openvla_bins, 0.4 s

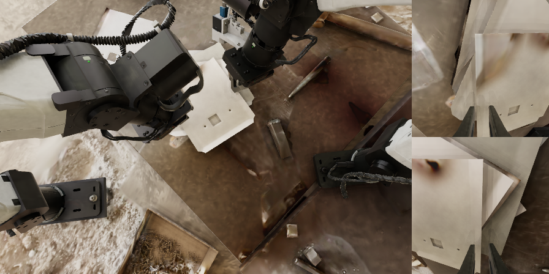R 68 -107 496, -22 37 90, 80 -46 38, 16. L -57 -39 478, 25 5 97, 80 -58 -18, 17. Camera 516, -1 -21 -98

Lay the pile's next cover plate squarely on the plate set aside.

128 128 128 128 128 128 42 128 128 128 128 128 128 43
